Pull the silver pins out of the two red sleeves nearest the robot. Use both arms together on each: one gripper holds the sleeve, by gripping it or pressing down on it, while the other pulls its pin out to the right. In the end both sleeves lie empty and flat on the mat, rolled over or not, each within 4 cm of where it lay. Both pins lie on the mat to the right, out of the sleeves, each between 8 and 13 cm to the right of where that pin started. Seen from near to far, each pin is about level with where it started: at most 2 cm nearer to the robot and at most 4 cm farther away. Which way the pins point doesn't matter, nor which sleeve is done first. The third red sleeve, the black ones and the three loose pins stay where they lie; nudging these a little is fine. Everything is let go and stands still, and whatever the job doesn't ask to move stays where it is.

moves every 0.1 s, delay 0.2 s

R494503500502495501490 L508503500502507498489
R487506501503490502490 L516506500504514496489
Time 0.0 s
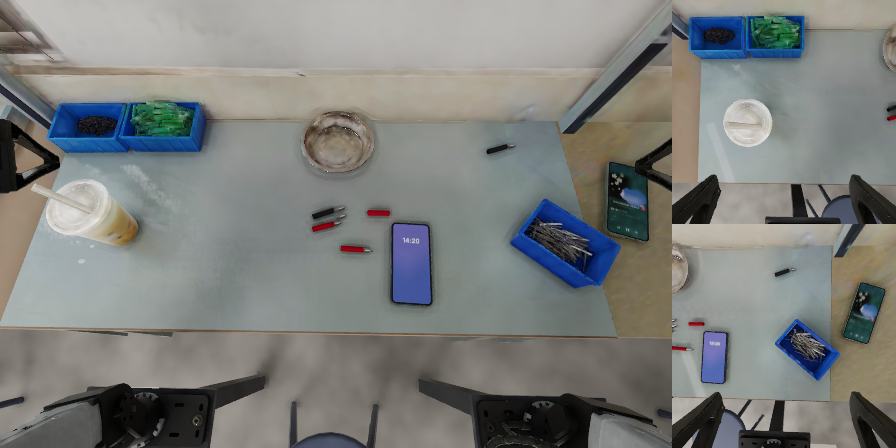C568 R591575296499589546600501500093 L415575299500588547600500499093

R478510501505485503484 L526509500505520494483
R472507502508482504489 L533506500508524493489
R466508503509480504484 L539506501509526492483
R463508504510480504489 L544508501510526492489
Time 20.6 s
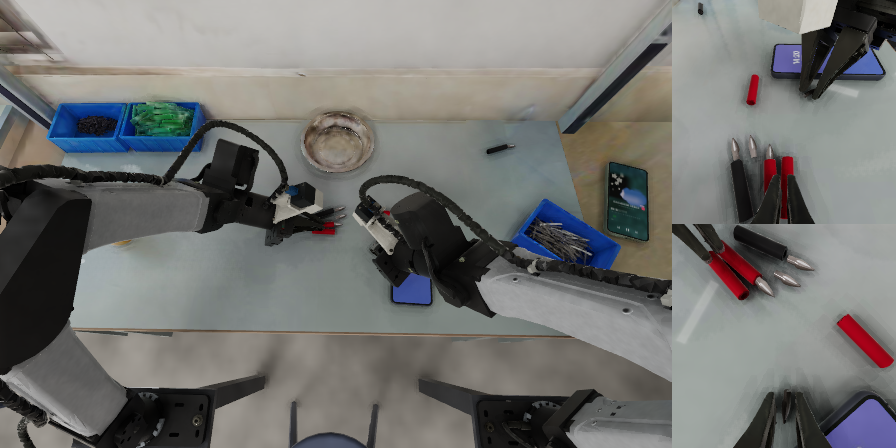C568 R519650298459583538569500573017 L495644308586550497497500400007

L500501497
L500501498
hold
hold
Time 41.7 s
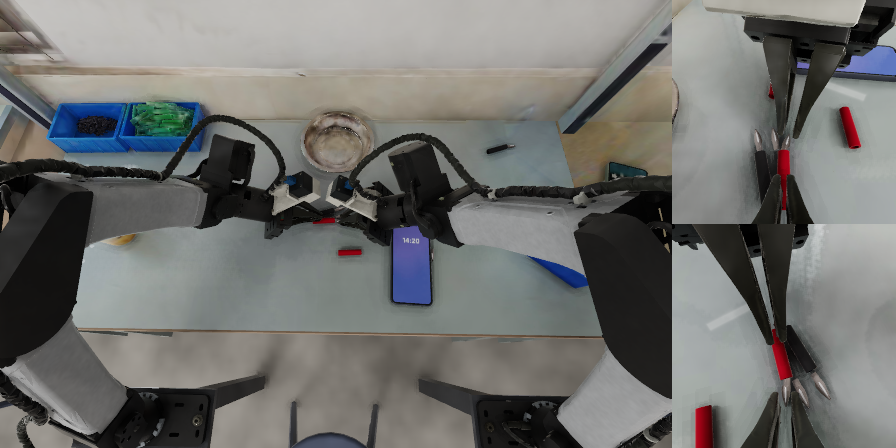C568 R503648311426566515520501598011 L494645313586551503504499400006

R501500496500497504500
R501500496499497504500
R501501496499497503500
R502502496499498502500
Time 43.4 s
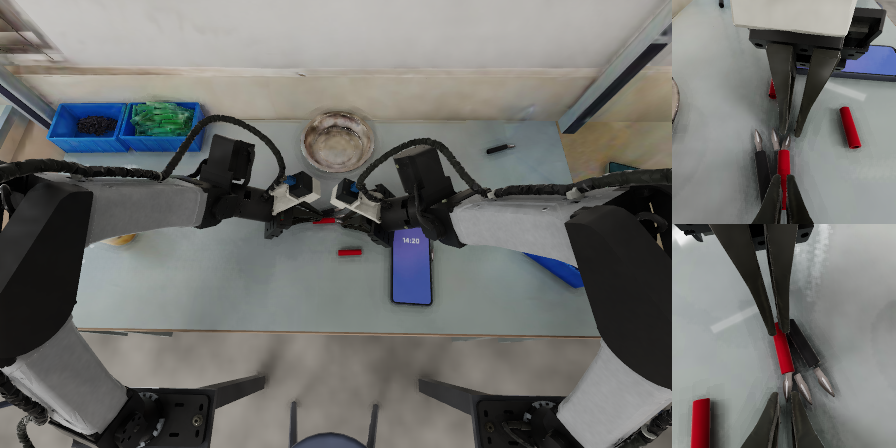C568 R504650311424563512518502598011 L494645313586551503504499400006

R496501501 L500508500
R495501500 L500507500
R494501501 L500506500
R494501502 L500506500
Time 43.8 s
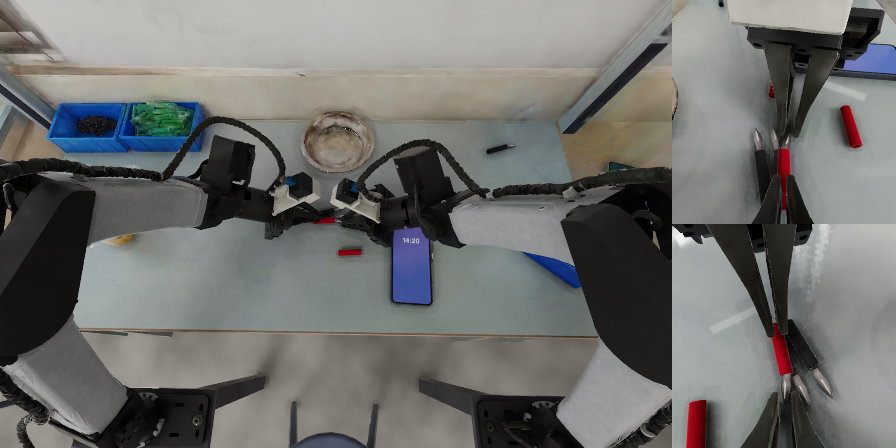C568 R504650311423563513518502598011 L494645313586551503504499400006

R495501502 L500506500
R496501502 L500504500
R496501502
R496501501
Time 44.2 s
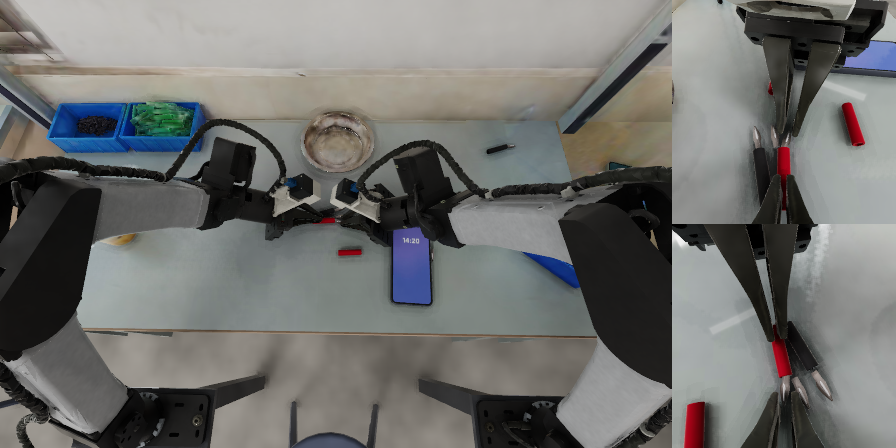C568 R504650311423562513517501598011 L494647313586551503504498400006

R496501501
R497501501
R498501501
hold
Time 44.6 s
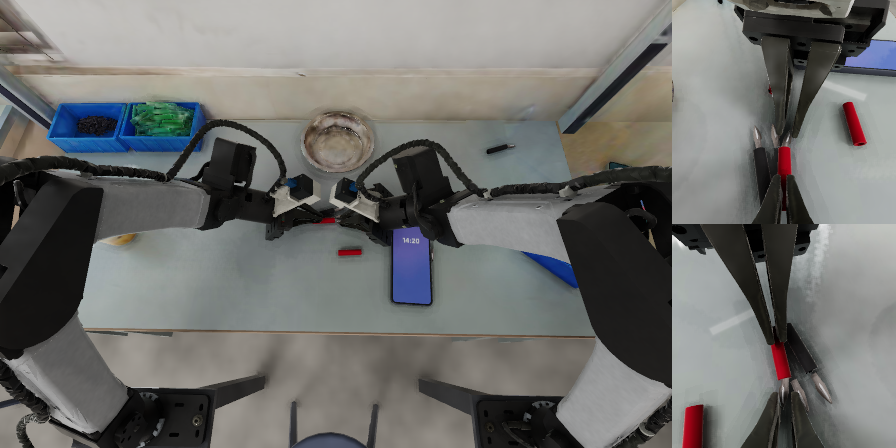C568 R503650312423562513518501598011 L494647313586551503504499400006

hold
hold
hold
R499501499
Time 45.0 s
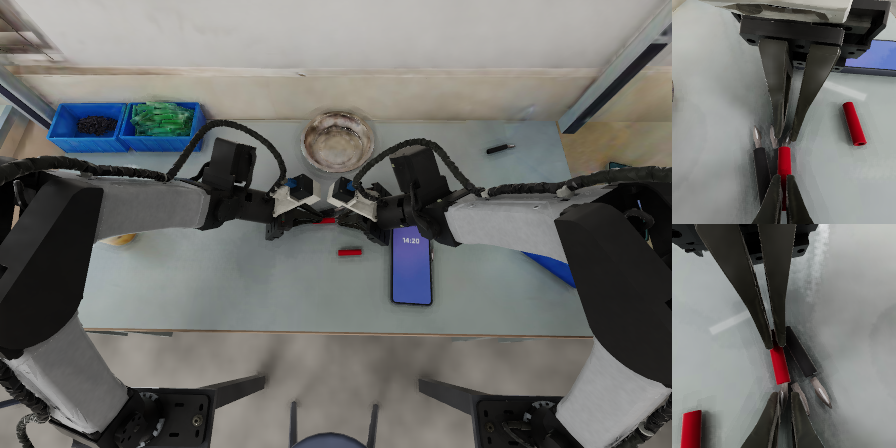C568 R503650312423562513518502598011 L494647313586551503504499400006

R498501499 L500501500
R498501499
R497501499 L500502500
R498501499 L500502500
R499501499 L500502500
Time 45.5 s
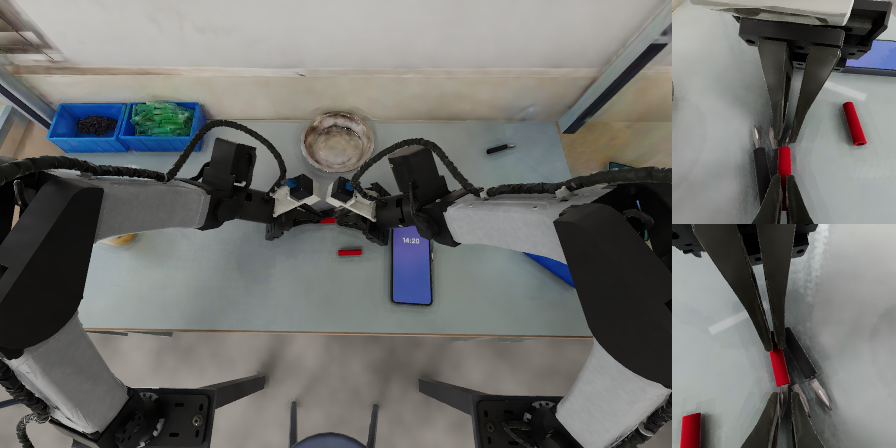C568 R502650312423563513519502598011 L494647313586551503504499400006

L500502500
L499502500
L499502500
L499502500
L499502500
L499502500
L499502500
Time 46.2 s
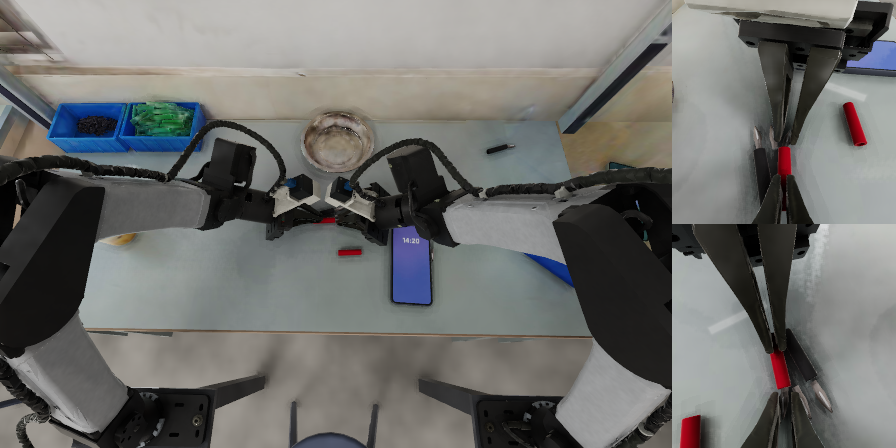C568 R502650312423563513518501598011 L494647313586551503503499400006

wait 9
R500501499499500500495
R500500499500500500495
R500500500500500499495
hold
hold
hold
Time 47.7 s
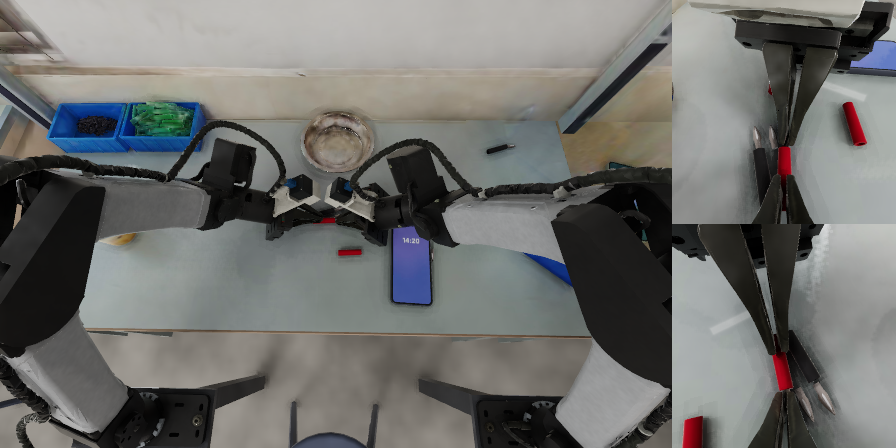C568 R502650311423563513518502598005 L494647313586551502503499400006

R501500501500500499507
hold
hold
hold
hold
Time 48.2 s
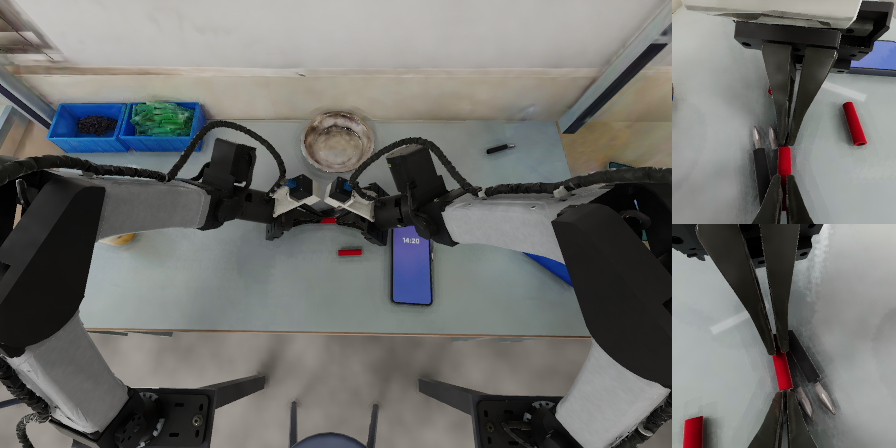C568 R502650312423563512518503598005 L494647313586551502503499400006

R503500500501500500508
R505499500
R508499499
R511498499
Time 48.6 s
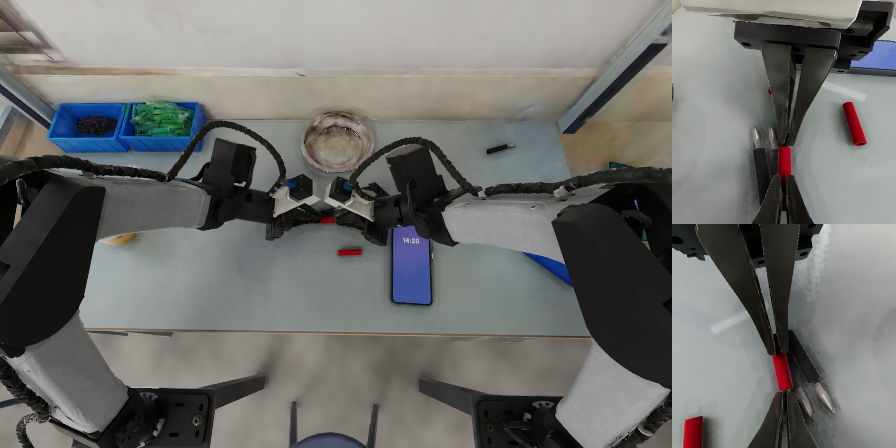C568 R502650312423563512518502598005 L494647313586551502503499400006

R510498498
R512498496
R515497496
R516497496
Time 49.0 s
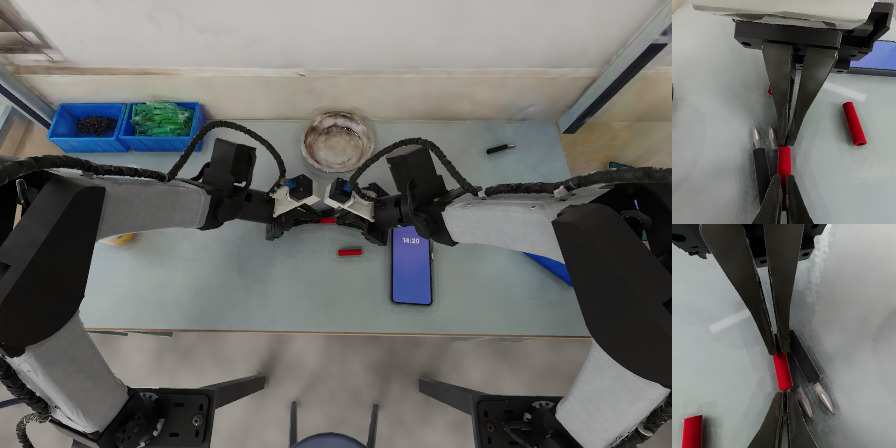C568 R502650311423563512517501599005 L494647313586550502503499400006

R516496496
R515495496
R514495496
R512495497
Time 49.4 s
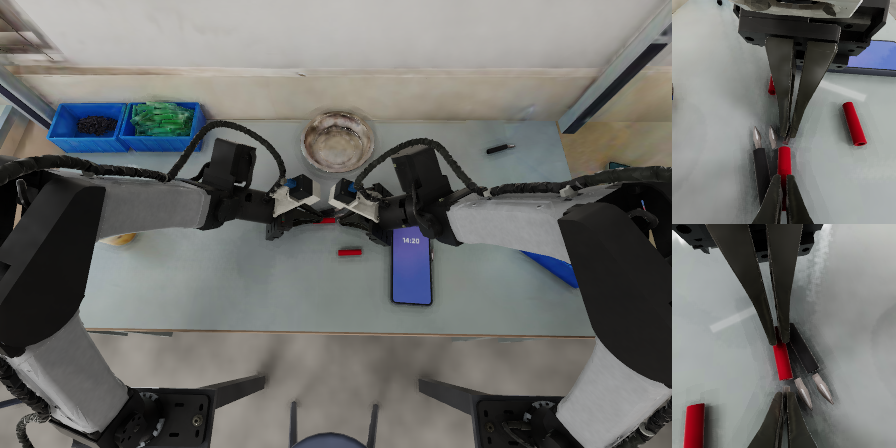C568 R504650311423563512516501599005 L494647313586550502503499400006

R509495498
R508495498
R508495498
R507494499
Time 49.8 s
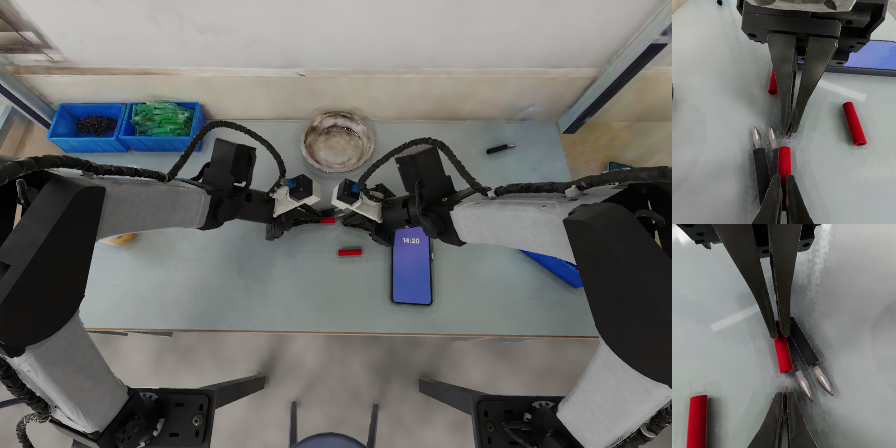C568 R505650311423563512516502599005 L494647313586550502503499400006

R503494500
R500495501
R498495502
R497495503
